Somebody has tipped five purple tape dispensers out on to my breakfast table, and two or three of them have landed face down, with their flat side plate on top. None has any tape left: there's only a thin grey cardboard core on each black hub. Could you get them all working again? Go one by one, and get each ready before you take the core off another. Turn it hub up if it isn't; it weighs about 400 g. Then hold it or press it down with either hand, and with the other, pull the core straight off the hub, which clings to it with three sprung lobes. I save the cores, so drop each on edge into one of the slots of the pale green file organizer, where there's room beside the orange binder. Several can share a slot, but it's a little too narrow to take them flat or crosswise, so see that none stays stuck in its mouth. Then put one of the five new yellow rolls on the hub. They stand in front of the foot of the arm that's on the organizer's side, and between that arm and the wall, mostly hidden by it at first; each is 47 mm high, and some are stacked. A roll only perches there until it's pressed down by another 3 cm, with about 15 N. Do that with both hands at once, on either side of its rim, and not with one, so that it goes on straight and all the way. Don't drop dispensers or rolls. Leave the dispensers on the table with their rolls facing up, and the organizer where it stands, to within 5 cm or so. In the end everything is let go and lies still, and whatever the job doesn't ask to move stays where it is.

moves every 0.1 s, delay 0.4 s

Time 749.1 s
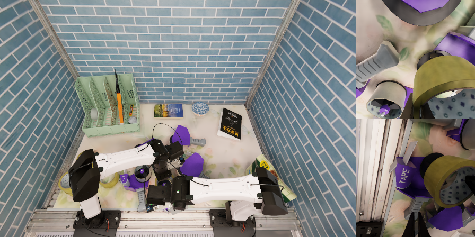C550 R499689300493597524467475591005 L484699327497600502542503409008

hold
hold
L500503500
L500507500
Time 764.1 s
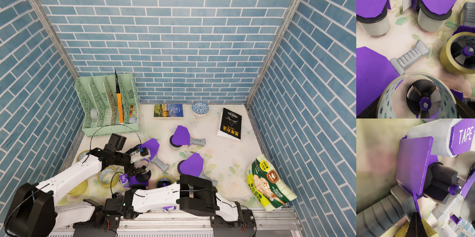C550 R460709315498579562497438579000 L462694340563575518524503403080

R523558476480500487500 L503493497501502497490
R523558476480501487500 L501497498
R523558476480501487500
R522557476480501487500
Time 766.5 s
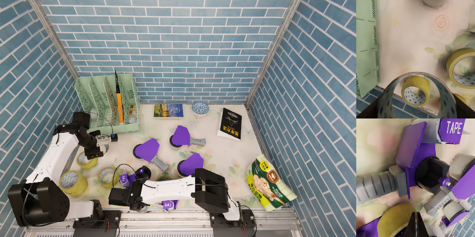C550 R467699316493586550476450583009 L403681359496596527529527408080

R513476498488473500500 L444495561501491534490
R517478497488473499500 L448495563501490535490
R517481496489474499500 L456496564501490534490
R516484496489475499500 L462497564501490534490
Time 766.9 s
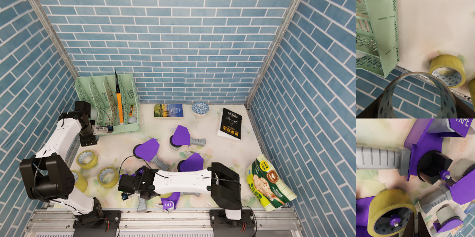C550 R472694318489591539456460581005 L387681376467591526524535409080

R513490494491478499500 L472499557501491531490
R509494494491480500500 L477500549500492529490
R505496492493484501500 L483501533499493524490
R501495492494487503500 L486502522499493520490
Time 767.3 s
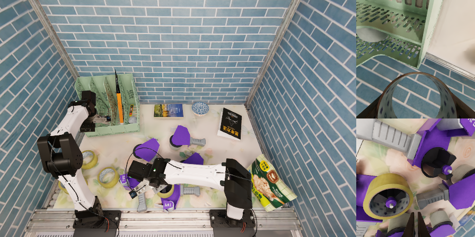C550 R479691320486595528439470573005 L373681398441577524520543412080

R498492493495491504500 L491502509498494514490
R497490494496494505500 L493501503499496510490
R496488495497496506500 L496502499498497508490
R496488495497497506500 L497503497498497507490
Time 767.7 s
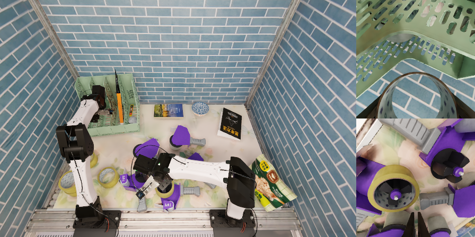C550 R482693320487597520428477565005 L369682413426563523514548413080

R496488496497497506500 L497504498498497506490
R496488496497497506500 L498504498498497506490
R497489497498498505500 L498505499498498505490
R497493497499498503500 L499506499499498503490
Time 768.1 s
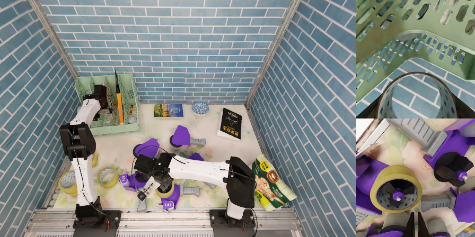C550 R482693320487597519426478564005 L368681414423560522513548413080

R498497498 L499505499
L499503499
L500503499
L500504499
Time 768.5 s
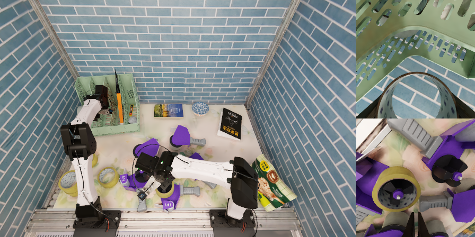C550 R482690319483597516426476563005 L367681414420557520512548413080

L500504499
L500502500
hold
hold
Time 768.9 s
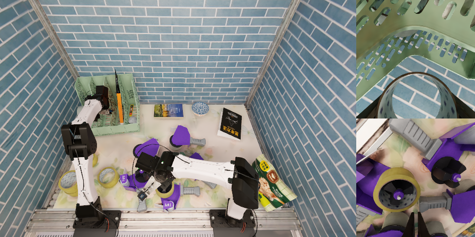C550 R481690318482597516425476562005 L367682414419556519513548413080

hold
L500499500500500500514
L500499500500500500512
L500499501500500500509
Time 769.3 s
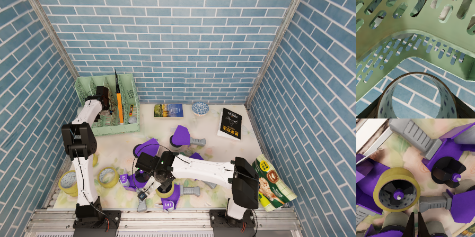C550 R481690318482597516425476562005 L367683414420556519513548413080

L500499501
L500499500
L500498500
L500497500
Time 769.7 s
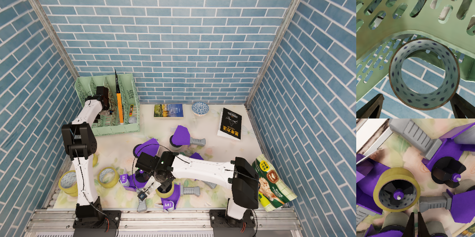C550 R481690318482597516425476562005 L367683414420556519513548413090

L500497500
L501494492
L503491484
L505484467499500496460
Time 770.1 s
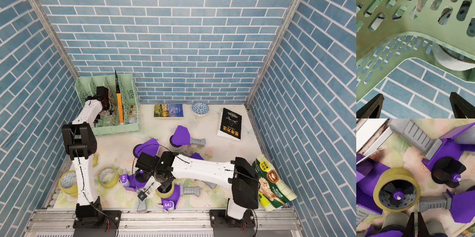C550 R481690318482597516425476562005 L367683414420556519513548413090

L506470455501500493460
L507463440502500485474
L507467430501499478494
L506483421497499473500
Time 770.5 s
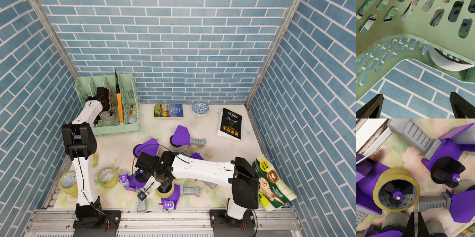C550 R481690319482597516425476562005 L367685410420558516513543411071

L504497416494498470500
L507508414492499468500
L512511415492500467500
L515511416493501467500
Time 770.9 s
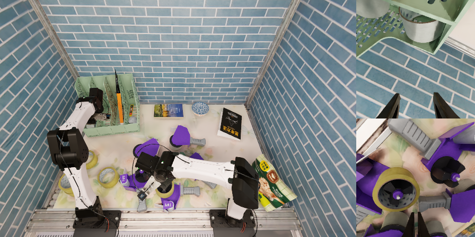C550 R481690319482597516425476562005 L369674392430569517521542412045

L516511417493503467500
L517513418493504467500
L519515419493504466500
L521520430494505469500
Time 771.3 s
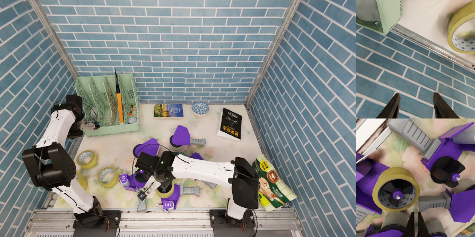C550 R481690319482597516425476562005 L368675365452587508537528411045

L522523441496506471500
L523524461498507476500
L520522477499507481500
L518513490501507487500
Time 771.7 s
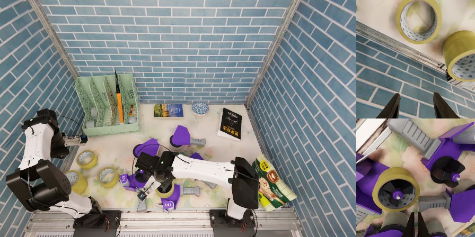C550 R481690319482597516425476562005 L366678340478597501547511413045

L515507495502506491500
L513505496501504493500
L512505495501503494500
L511504495500502495500
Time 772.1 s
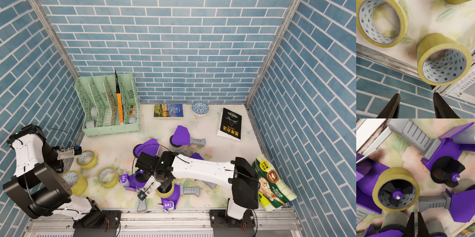C550 R481690319482597516425476562005 L369684330494600498546500411045

L511504495500502495500
L508502496501501496500
L506500496
L504498497
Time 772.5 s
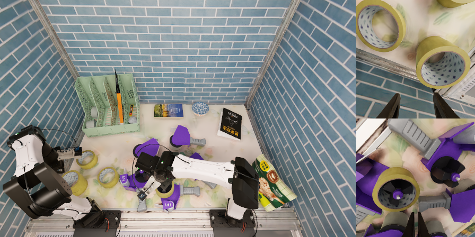C550 R481690319482597516425476562005 L370685330497600498544500410045

L503498498
hold
hold
hold
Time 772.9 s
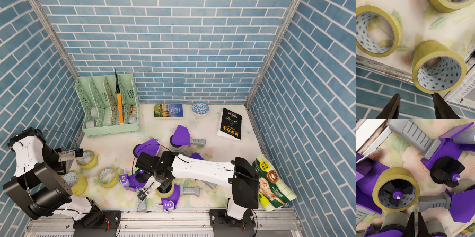C550 R481690319482597516425476562005 L372686330500600499543499410045

hold
L499504501
L498508501
L497516503
L495521506
L494523507
L493523508
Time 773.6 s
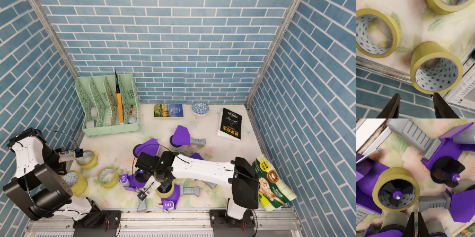C550 R481690319482597516425476562005 L373686329501600499543498410045

L493523508
L493522508
L493520508
L494519508
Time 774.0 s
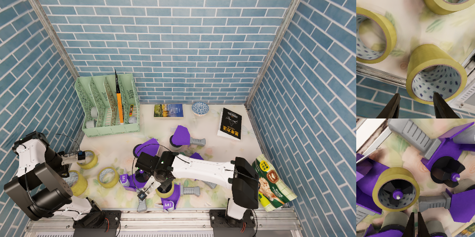C550 R481690319482597516425476562005 L373692328502600498543497410045

L494514507
L495509506
L495505506501500502460
L496504505500500501460
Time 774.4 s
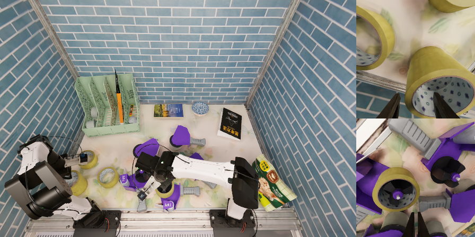C550 R481690319482597516425476562005 L373698328502600498543498410045

L496504504500500501476
L497504504500500500491
L497503504500500500492
L497503504500500500493
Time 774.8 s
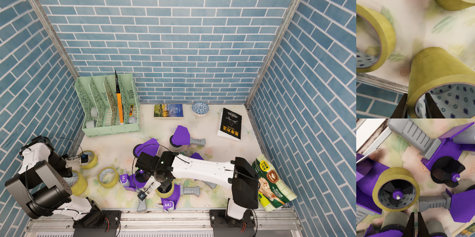C550 R481690319482597516425476562005 L372699329501600499543499410009

L497503503500500501493
L497495503
L497486503
L498475503500499501493
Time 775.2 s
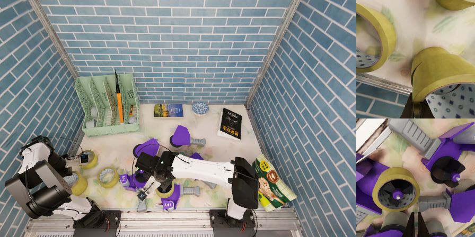C550 R481690319482597516425476562005 L372699329501600499543499410008

L500465502500498501493
L520463501500495500493
L540465499499492500493
L563472498498489499493
L573476497499485500493
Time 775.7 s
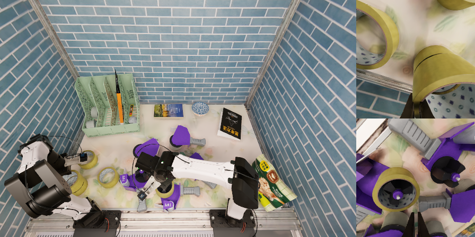C550 R481690319482597516425476562005 L371695331500600500543500410008

L577484496498481499493
L578492493497478499493
L575495494497476499493
L573497496498475500493
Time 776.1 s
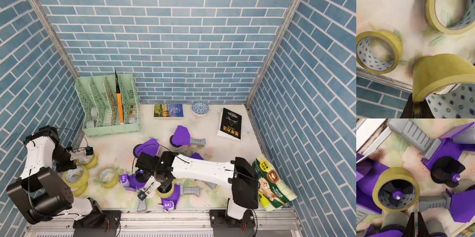C550 R481690319482597516425476562005 L387687334499600501544502410008

L571498498499473501493
L570500500500473501493
L561502503501474501493
L554502509503476500493
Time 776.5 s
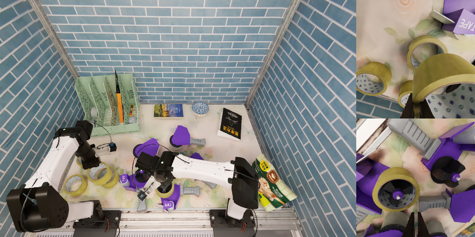C550 R481690319482597516425476562005 L414686335500600499552499415008

L538502512505479499493
L527504512506483499493
L515500510505488499493
L508497509505492499493
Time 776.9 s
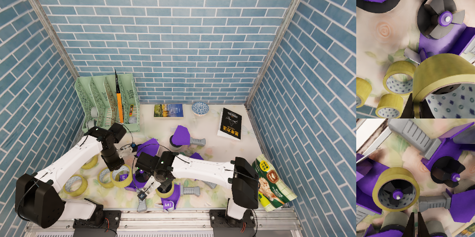C550 R481690319482597516425476562005 L436689332498600494564497423008

L504496507504495499493
L502495506504497499493
L502495505503498499493
L502495505503499499493
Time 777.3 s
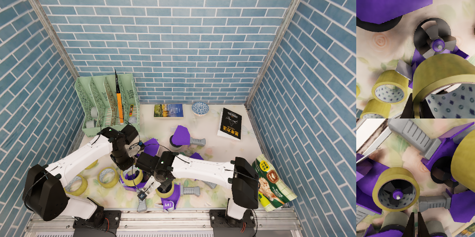C550 R481690319482597516425476562005 L442691334498600496573498432008

L501495504503499499493
L501495504
L501495504
L501496503
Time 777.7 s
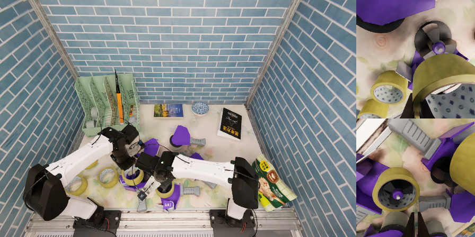C550 R481690319482597516425476562005 L442691334498600496575499434008

L501497502
L500498501
hold
hold
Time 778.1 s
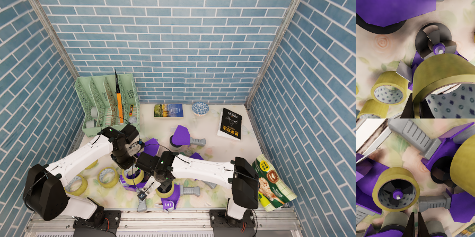C550 R481690319482597516425476562005 L443690335499600498575499434008

hold
hold
L505500505
L510500510
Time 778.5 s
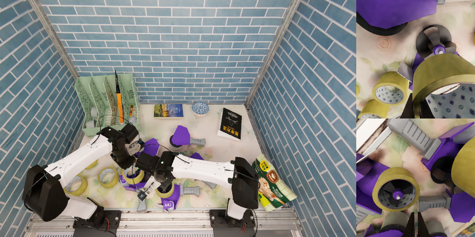C550 R481690319482597516425476562005 L443690335499600499575500434008

L515504516
L517510517498500502493
L513513512497499503493
L509515509498499502493
L506516506
L504516505
